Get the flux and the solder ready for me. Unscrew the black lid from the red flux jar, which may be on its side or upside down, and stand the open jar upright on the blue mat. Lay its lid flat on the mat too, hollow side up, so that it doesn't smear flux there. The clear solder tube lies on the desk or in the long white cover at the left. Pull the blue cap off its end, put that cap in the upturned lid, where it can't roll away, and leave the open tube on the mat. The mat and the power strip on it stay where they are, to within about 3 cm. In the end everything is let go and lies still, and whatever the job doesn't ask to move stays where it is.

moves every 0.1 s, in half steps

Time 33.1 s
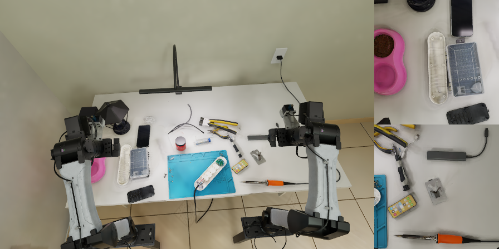C556 R595675349497588548600500507095 L422671338496587549600501507095

R500500500500500500488 L510506506498502501487
R500500500500500500488 L519512511497504499487
R500500500500500500493 L546530526492510497493
L567546541489512496500
L592564560485516496500
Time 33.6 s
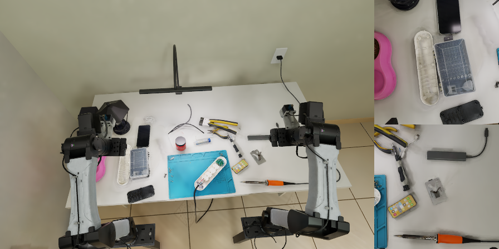C556 R595675349497588548600500507084 L431676341501590544600500498082

L601570570485516496500
L608572579486516498500
L610574579487516500500
L610574579487516502500
L613570580487516502500
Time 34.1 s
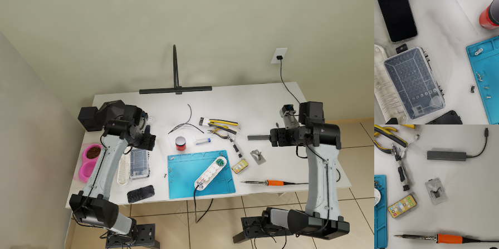C556 R595675349497588548600500507084 L455693353508595529598498479082

L615560584490518503500
L616556586493518504500
L615558579491520504500
L615562575490520507500
L599556561488518508500
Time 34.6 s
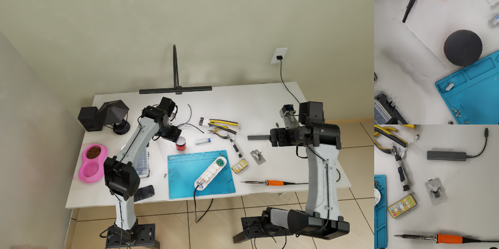C556 R595675349497588548600500507084 L480706371510597520593498463082

L582552544487516509500
L548536521488510508500
L527524509490506507500
L506512495492504506500
L499506494494502505500
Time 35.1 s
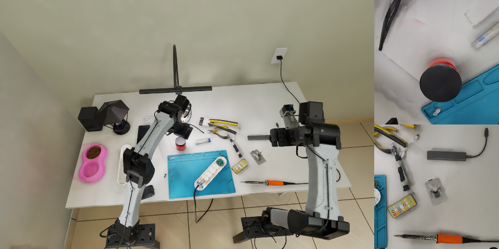C556 R595675349497588548600500507084 L490712377509598516591499457082

L497506490494502505500
L498508492495502504500
L499510494495502504500
L499512494495502504500
L500510496
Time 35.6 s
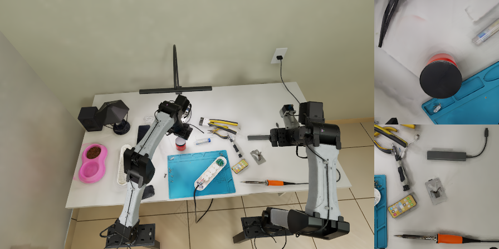C556 R595675349497588548600500507084 L490712376508599514590499457082

L499506498
hold
hold
L500496500
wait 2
L501512502498498501500
L500526504496498502500
L501554506489498505500
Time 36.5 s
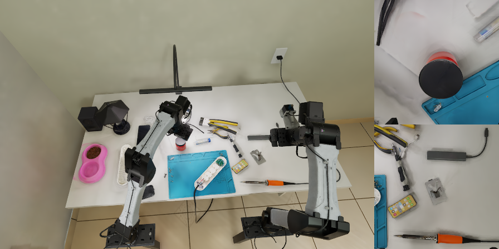C556 R595675349497588548600500507084 L490714375506599513590500457082

L502584508484498508500
L502590508482498509500
L501580506484498508500
L501554506491498504500
L500538504493498504500
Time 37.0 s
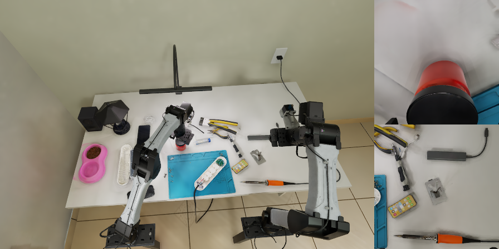C556 R595675349497588548600500507084 L490729377501600502590500457082

L499526503
L499524503
L497518499
L497512499
L497512499
L497512499
L496512497
L496512497
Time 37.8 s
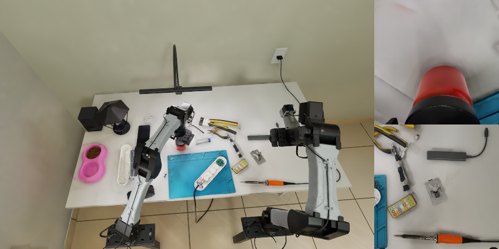C556 R595675349497588548600500507084 L491731377501600502590500457082

L496512497
L496510497
L499508498
L499506498
L499504498
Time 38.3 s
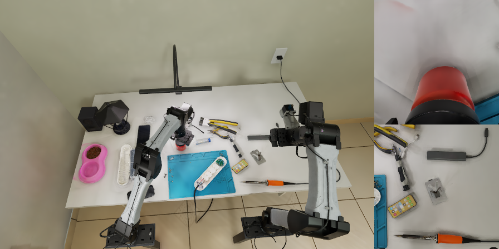C556 R595675349497588548600499507084 L490733377500600501590500457082

hold
hold
hold
hold
L500498500498500501460
L500498500498500501460
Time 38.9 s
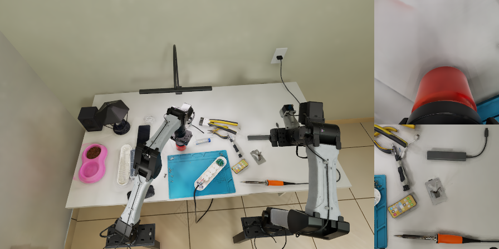C556 R595675349497588548600499507084 L490733377500600500590500457059

L501498502500500500460
L500498500500500500460
L503498501499500498460
L502498499499500498460
R488506499502496499500 L502480499503500496490
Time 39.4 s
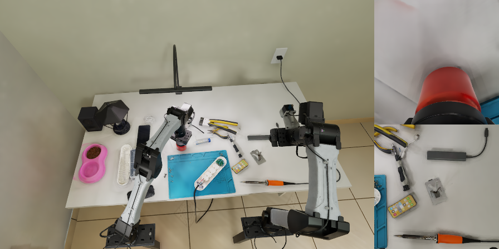C556 R595675349497588548600500507084 L490733377499600500590501457055

R475510499506492499500 L500464500507500496490
R440526496514480497500 L493438481506500486490
R411532495525470497500 L487412464506500475490
R382538496535462498500 L475396426496502451490
R367538505544458499500 L466380408492500430490
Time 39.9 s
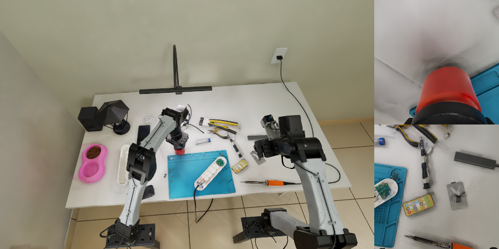C556 R581683346489586551597498525084 L487730370505600495591493458055

R359540513548458503500 L466382399495500418490
R356538520551460508500 L476388401500502413490
R356532524551462513500 L499412425505506424490
R352526526554462518500 L515428448509508437490
R348522526554462523500 L524446477514510455490
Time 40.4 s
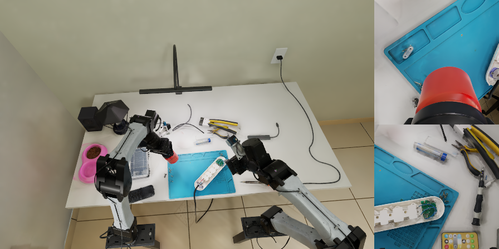C556 R548701343465572559579489560084 L476715351545588488582453467055

R345518525553462527500 L525456488514510469490
R345510525553462532500 L522458496514508478490
R345506525550460533500 L518460496514506482490
R350498520549460536500 L515462495513504485490
R349490514548458539500 L513462494511504486490
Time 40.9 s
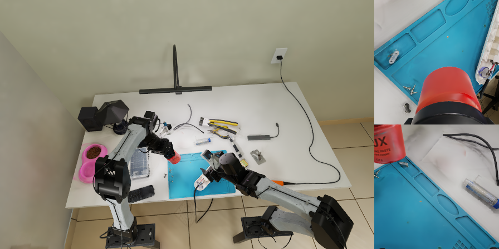C556 R523715344444558559563483576084 L478714351551585488578449465055

R360482509544460541500 L512466497510504488490
R370476504540462541500 L508476498507502492490
R401462502534470537500 L503492501
R424456499528476533500
R453452499521484525500 L498504501
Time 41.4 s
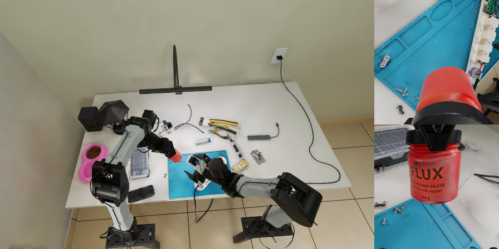C556 R501720345425538554549479584084 L480710350555583491575446461055

R470460499515490517500 L498504501
R483470497511492513500 L497504499
R487478495508494507500
R488484495505494506500
R491488495504494505500
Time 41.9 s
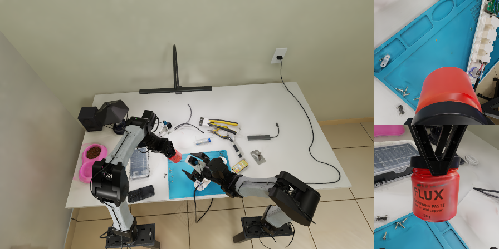C556 R499717346422532553548478585084 L480710350555583491575446461055

R492490497504496505500
R495494498
hold
hold
hold
